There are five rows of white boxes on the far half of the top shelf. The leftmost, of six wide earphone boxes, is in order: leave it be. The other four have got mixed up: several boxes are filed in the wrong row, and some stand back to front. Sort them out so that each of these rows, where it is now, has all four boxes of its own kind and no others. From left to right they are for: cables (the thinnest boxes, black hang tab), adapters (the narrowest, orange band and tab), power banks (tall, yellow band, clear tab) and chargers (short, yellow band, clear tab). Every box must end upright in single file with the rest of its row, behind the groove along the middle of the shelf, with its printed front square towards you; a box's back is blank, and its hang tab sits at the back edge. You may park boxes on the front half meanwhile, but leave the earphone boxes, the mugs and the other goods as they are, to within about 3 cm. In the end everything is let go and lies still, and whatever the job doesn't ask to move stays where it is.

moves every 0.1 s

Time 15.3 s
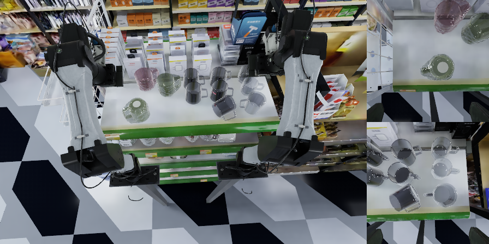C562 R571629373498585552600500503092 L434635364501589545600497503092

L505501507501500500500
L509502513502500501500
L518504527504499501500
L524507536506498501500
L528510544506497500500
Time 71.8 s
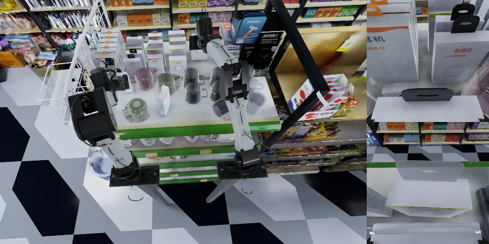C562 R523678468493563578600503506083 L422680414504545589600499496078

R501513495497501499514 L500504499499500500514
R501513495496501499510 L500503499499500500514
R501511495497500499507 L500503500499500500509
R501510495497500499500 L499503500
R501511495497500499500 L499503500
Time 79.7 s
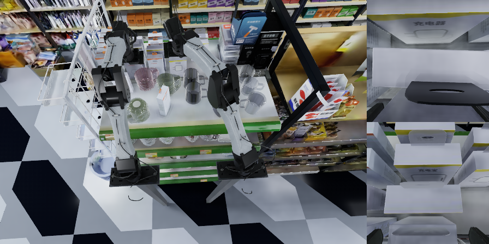C562 R495668440493574566600503507092 L435685436501592539600497504090

R498503498 L500490496
R498503498 L500487498
R498503498 L500486499
R498503498 L500486499
R498503498 L500486499
R498503498 L500486499
R498503498 L500486499
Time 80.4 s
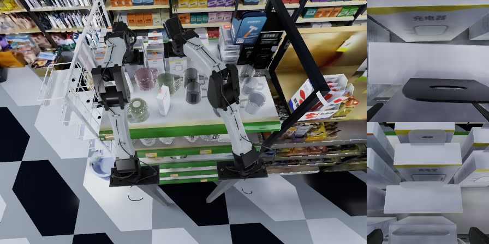C562 R495668440493574566600503507092 L435685435501592539600497504090

R498503498 L500488499
R498503498 L500493499
R498503498
R499503499 L500503499
R499503499 L500504499
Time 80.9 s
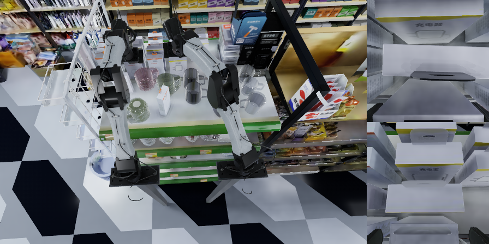C562 R494669440493575566600503507092 L435682435501591541600497503090

R500503499 L500503500
hold
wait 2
R497503497499501499500
R494505494498501499500
R494504496
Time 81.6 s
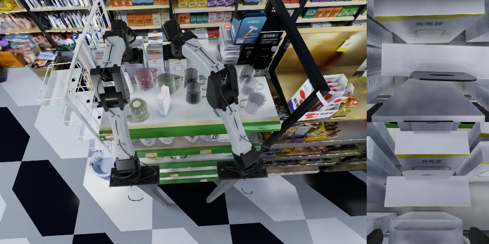C562 R493671438494577564600502507092 L435682435501591541600497504090

R496498500
R500492503502502501500
R502490504503502501500
R502491504503502500500
R502492504503501500500
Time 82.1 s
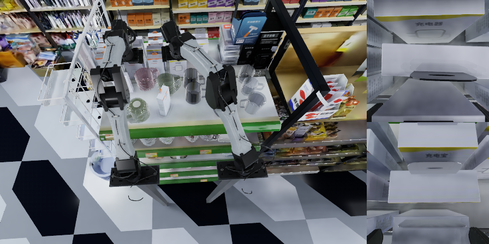C562 R492672437494578563600502507092 L435682435501591541600497504090

R502492504503501500500
R502492504
R502492504
R502492504
R502492504
R502492504
R502492504
R501492503
R501493503
R501494502
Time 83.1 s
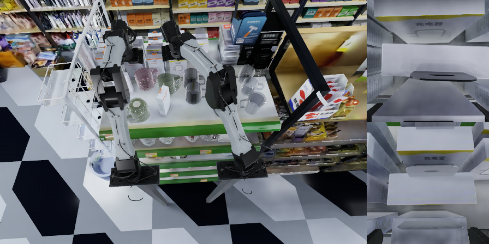C562 R493672438495577564600501506092 L435682435501591541600497504090

R501495502
R501495501
R501495501
R501495501
R501495501
R501495501
R501496501
R501496501
R501496501
R503495502
R505495503
R505495503
R503496502
R502495501
R502496501
R502496501
R502496501
R502496501
R502496501
R502496501
R502496501
R502496501
R502496501
R502496501
R502496501
R502496501
R502496501
R502496501
R501496501
R501496500
R500496500
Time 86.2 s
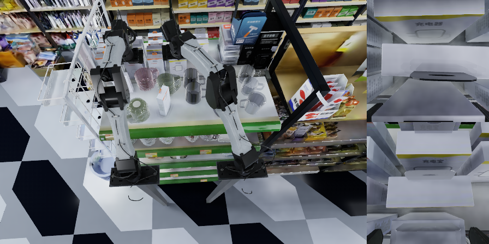C562 R493671438495576565600501506092 L435682435501591541600497503091

R499497499
R499497499
R499497499
R499497499
R499497499
R500504500499500501500
R501512500498500501500
R501518500497500500500
R502525497495500500500
R501531495494499499500
R501535494493499499500
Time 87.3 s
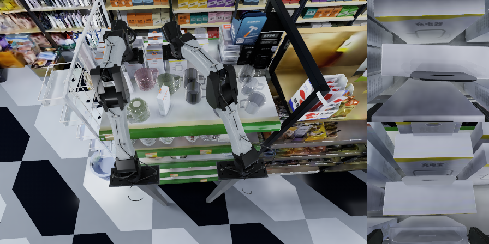C562 R493673440494575565600503506092 L435682435501591541600497504091

R501533494493499499500
R501533494493499499500
R501530494493500498500
R501528493493500498500
R501526494494500498500
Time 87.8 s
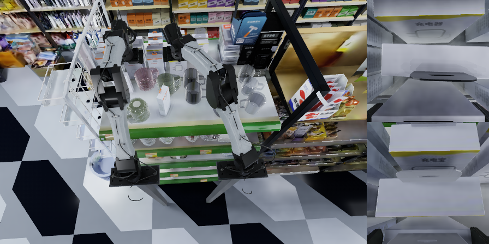C562 R493675440493576565600503506092 L435682435501591541600497504091

R501526494494500498500
R501526493494500498500
R501527493494500498500
R501526493494500498500
R501525494494500498500
R501524494494500498500
R501524494494500498500
R501524494494500498500
R501524494494500498500
R501524494494500498500
R501524494494500498500
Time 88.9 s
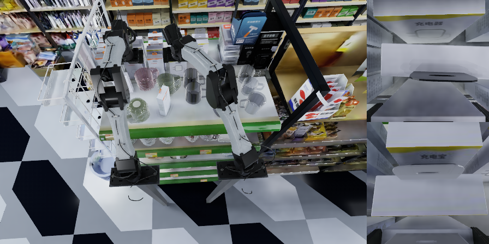C562 R493677439494577564600503506092 L435682435501591541600497504091

R500521495495500499500
R500515496497500499500
R500506498
hold
hold
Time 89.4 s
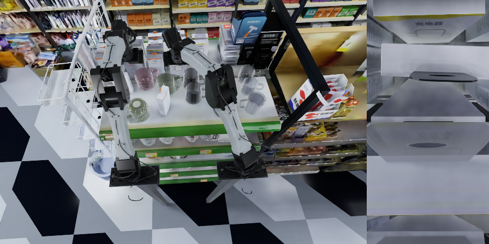C562 R494682438495579560600501507092 L435682435501591541600497504091

hold
R499499500500500501494 L500499500500500500494
R499499500500500501494 L500499500500500500494
R499499500500500501488 L500499500500500500488
R500499500500500501488 L500499500500500500488
R500499500500500500488 L500499500500500500488
